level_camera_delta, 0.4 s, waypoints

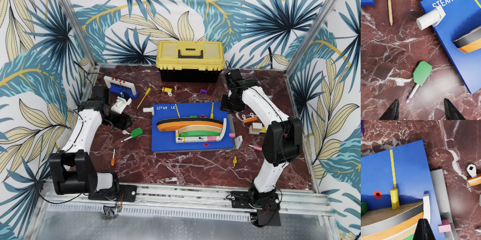R 227 852 543, -4 97 23, 98 8 -19, 0. L -239 844 474, 32 90 31, 87 -15 -47, 53. Camera 979, 1 87 50, 100 -1 0

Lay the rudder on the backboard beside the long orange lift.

R587403420528492516500 L492566487520565509501
